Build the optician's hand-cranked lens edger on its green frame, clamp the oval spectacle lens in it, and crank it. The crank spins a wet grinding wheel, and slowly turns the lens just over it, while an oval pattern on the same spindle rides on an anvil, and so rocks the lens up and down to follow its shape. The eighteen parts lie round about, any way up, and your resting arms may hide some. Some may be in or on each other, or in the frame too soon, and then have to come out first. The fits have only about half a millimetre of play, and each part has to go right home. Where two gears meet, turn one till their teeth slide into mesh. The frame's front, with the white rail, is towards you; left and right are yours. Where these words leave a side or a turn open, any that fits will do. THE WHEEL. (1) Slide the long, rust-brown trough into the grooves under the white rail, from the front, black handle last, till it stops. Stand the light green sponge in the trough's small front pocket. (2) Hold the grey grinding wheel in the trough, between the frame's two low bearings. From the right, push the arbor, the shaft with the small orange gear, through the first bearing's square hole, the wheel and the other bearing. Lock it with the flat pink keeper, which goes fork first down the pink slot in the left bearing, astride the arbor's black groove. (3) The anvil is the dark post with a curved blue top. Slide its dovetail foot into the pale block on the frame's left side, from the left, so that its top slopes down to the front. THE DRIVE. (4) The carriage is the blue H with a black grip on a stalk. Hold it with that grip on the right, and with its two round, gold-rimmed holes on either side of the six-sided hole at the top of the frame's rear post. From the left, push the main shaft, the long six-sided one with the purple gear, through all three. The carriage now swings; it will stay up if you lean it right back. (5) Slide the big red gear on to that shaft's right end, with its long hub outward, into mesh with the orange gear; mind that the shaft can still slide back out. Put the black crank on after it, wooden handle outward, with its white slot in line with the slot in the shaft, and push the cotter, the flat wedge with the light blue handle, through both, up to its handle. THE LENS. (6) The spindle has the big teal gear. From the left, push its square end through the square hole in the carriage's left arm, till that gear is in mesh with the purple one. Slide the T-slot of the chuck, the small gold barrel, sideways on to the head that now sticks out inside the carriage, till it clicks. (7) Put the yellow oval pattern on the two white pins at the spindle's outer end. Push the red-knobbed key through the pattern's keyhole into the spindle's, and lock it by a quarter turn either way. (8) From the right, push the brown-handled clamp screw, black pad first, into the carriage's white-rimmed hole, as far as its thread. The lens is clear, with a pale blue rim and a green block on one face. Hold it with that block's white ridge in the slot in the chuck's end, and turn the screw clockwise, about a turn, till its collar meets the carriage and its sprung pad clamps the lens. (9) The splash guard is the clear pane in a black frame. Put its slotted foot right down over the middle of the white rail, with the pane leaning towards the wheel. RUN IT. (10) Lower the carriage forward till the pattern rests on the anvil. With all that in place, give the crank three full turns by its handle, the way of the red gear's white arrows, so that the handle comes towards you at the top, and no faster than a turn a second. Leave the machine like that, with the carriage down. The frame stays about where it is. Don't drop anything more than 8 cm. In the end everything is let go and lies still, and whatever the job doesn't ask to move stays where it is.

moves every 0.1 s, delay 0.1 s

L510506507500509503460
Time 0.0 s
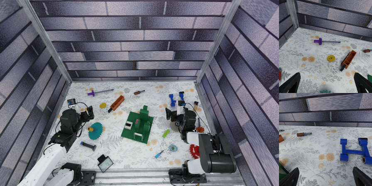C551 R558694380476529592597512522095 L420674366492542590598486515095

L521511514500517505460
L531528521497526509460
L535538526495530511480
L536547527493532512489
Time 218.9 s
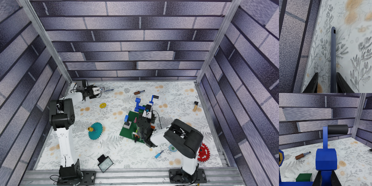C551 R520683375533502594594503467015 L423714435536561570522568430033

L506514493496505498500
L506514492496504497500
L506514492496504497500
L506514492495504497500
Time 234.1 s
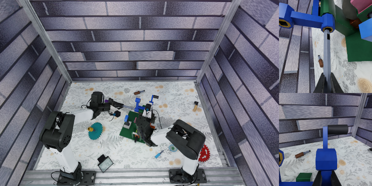C551 R520683375533505594594502467015 L477696384583540539484584449012

L500502499
L499503500
L499502500
L499502501
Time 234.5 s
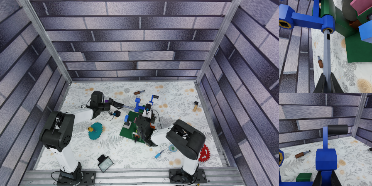C551 R520683375533505594594502467015 L477697384583540538484584448012

L499502501
L499502501
L499502501
L499502501
L499502501
L499503501
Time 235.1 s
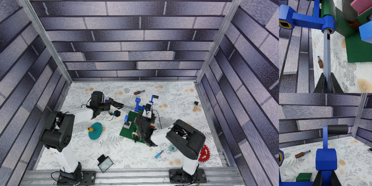C551 R520683375533505594594502467015 L477696384584540538484584448012

L499503500
L500502500
hold
hold
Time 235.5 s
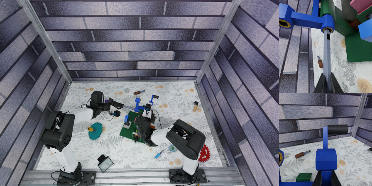C551 R520683375533505594594502467015 L477697384584540538483584448012

L500502500499500501490
L499502501498499501490
L499502501
hold
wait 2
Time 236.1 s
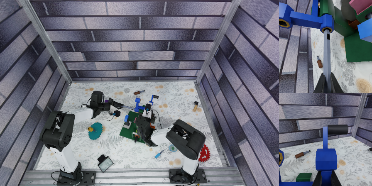C551 R520683375533505594594502467015 L477697384583541537483583447012

hold
R500499500 L500500502
R500498499501500500490 L501501502498499501490
hold
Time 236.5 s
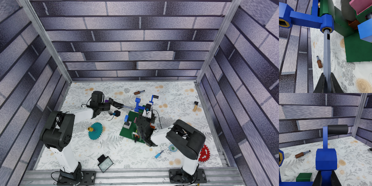C551 R520683375533505594594502467015 L477697384583541537483583447012

hold
hold
hold
hold
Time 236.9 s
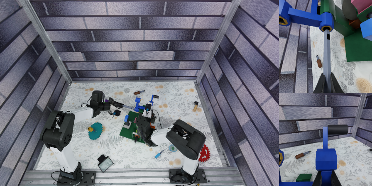C551 R520682375533504594594503467015 L477697385583542537483582446012

hold
hold
R500502499
R500502499
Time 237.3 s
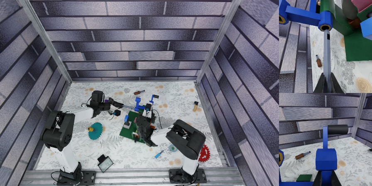C551 R520682375533504594594503467015 L477697385583542537483582445012

R500502499
R500503500
R500503500
R500502499
R500503500
R500503500
R500503500
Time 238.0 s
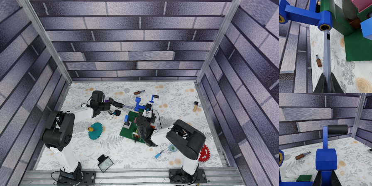C551 R520682375533504594594503467015 L477697385583542537483582445012

R500503500
R500503500
R500503500
R500502500
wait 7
L501500499
L502500498499501500490
L501500498
hold
hold
hold
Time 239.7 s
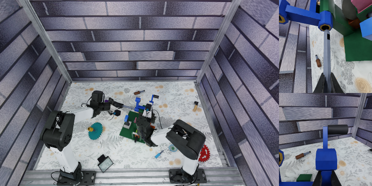C551 R520682375533504594594503467015 L476698385582543537483582445012

L501499499
hold
L501498499
L501498500
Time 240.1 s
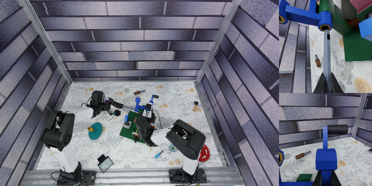C551 R520682375533504594594503467015 L476698384582543537483581444012

L501498500
L501497500
L501497500
L501497500
L501498500
L501498500
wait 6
L501499499
hold
hold
hold
hold
hold
R500501500
R500502500
hold
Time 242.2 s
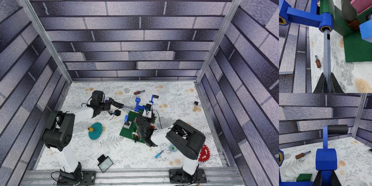C551 R520683375533504594594502467015 L477697384583543536483581444012

hold
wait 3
L501499500
L502500500499500500490
L503500499
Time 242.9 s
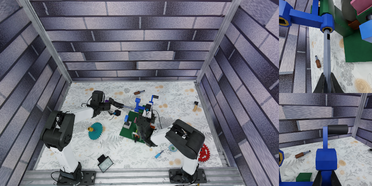C551 R520683375533504594594502467015 L477697384583543536482581444012

L503499500
L503499500
L502499501
L502499501
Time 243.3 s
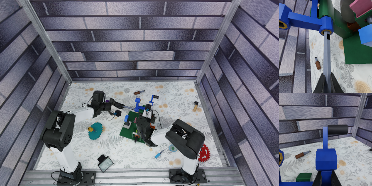C551 R520683375533504594594502467015 L478698384583543535482581444012

L503499501
L503499501
L503499501
L503499501
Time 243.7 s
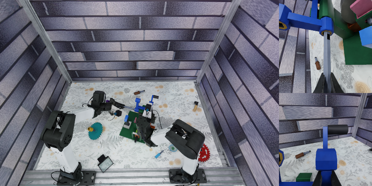C551 R520683375533504594594502467015 L479698384583543535482581444012

L503499501
L505499500
L507499500
L508499500
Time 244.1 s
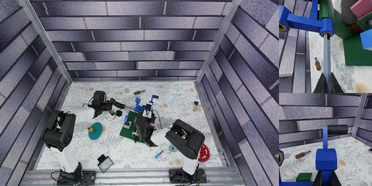C551 R520683375533504594594502467015 L480698383583543535482581444012

L508499500
L508499500
L508500500
L508500499
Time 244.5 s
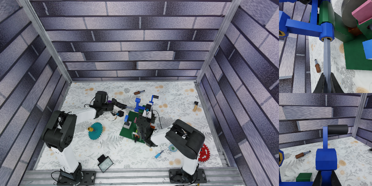C551 R520683375533504594594502467015 L483697382583543535481581444012

L508501499
L506501500
L504501500
L503502500
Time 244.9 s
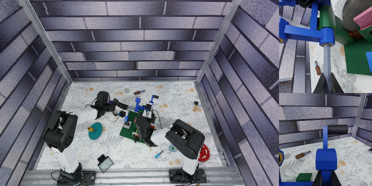C551 R520683375533504594594503467015 L485697382583543535481581444012

L502502500
L502502500
L502502500
L502502500
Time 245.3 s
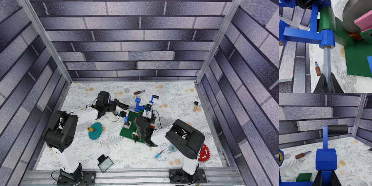C551 R520683375533504594594503467015 L486697382583543535481581444012

L502502500
L503502500
L505502500
L507501499
L510501498
L500500500500500500490
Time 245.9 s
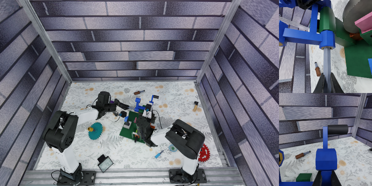C551 R520683375533504594594503467015 L486697381583543535481581444012

hold
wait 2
L502496501505499497490
L505492501511498495490
L507496498512499495490
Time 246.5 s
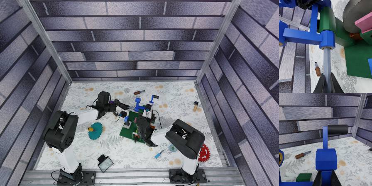C551 R520683375533504594594503467015 L486697381584541536483582446012

L507499495510500497490
L505502494502501500490
L504505492495502501490
L504506493491502502490
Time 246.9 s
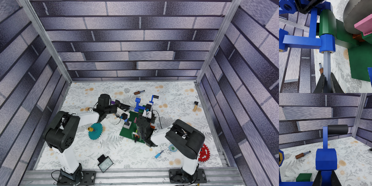C551 R520683375533504594594503467015 L488697381584537539484586452012

L504507493488502503490
L505507493485501503490
L505507493484500502490
L506506493486499502490
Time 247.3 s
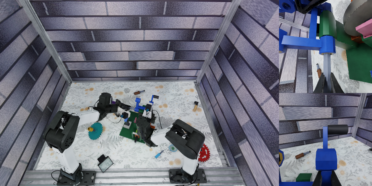C551 R520683375533504594594503467015 L489697381583543536482581445012

L507504494488499502490
L510499496495499501490
L512495497501500500490
L512497496504501499490
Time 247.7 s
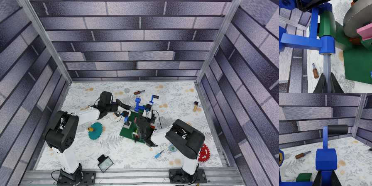C551 R520683375533504594594503467015 L490697380582545534482578440012

L509500495505501498490
L504500497504501498490
L504500497503501498490
L505500496
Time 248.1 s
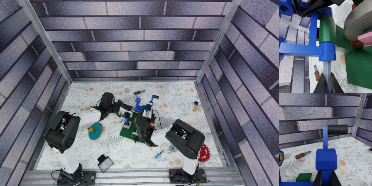C551 R520683375533504594594503467015 L492697380583544535482580443012

L506500496
L500500500500500500490
L500500500
hold
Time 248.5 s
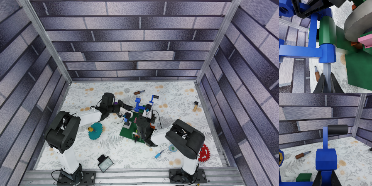C551 R520683375533504594594503467015 L492697379583544535481581444012

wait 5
R500500500500500500514
R500500500500500500508
R500500500500500500506
hold
hold
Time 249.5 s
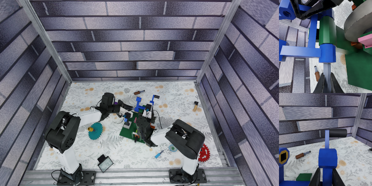C551 R520683375533504594594503467022 L492697379583544535481581444012

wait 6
R499500490500501500500
R498501479500503500500
R497502473499502500500
R498504472498501499500
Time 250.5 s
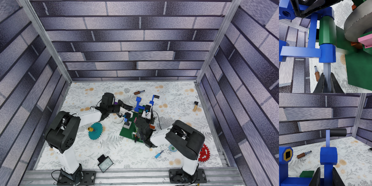C551 R518682371533503594594505467022 L492697379583544535481581444012

R506510477494500497500
R515514482490502495500
R525515488488502495500 L500500500500500500522
R530515490486501496500 L500500500500500500522
